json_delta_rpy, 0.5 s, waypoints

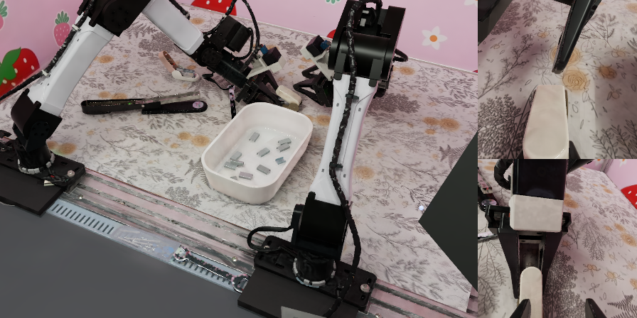R 439 -106 76, 15 93 -34, 97 -8 22, 43. L 422 -53 13, 7 -88 -47, -100 -7 -2, 26. Camera -535 -444 795, 65 34 -69, 45 -89 -2

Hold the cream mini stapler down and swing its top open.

{"right": {"position": {"x": -17.5, "y": 26.1, "z": -29.4}, "rotation": {"roll": 0.1, "pitch": -0.1, "yaw": 0.0}, "grip": 0.44}, "left": {"position": {"x": 0.1, "y": 0.1, "z": -0.1}, "grip": 0.00}}
